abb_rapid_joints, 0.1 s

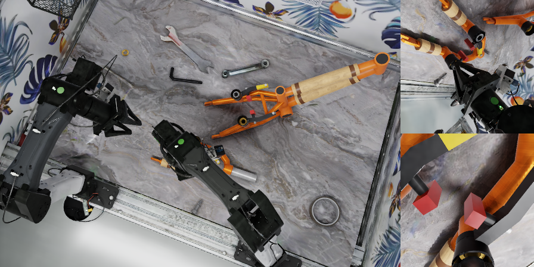R joints 63 113 91 -68 0 116, 170 28 80, -2 0 -100, -80 -60 1, 20. L joints 0 70 70 -83 44 -46, 197 190 230, 8 -69 -72, 66 -51 55, 39. Camera 15 -73 1181, 23 8 -97, 35 -94 0
T_ROB_R: MoveAbsJ [63.0,113.0,91.1,-68.2,-0.2,115.7], vmax, fine, tool0;
T_ROB_R: g_MoveTo 19.9;
T_ROB_L: MoveAbsJ [0.1,69.6,69.9,-83.1,43.6,-46.1], vmax, fine, tool0;
T_ROB_L: g_MoveTo 39.0;

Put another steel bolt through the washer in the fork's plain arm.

T_ROB_R: MoveAbsJ [63.3,113.0,90.6,-67.6,0.4,116.4], vmax, fine, tool0;
T_ROB_R: g_MoveTo 0.0;
T_ROB_L: g_MoveTo 39.8;
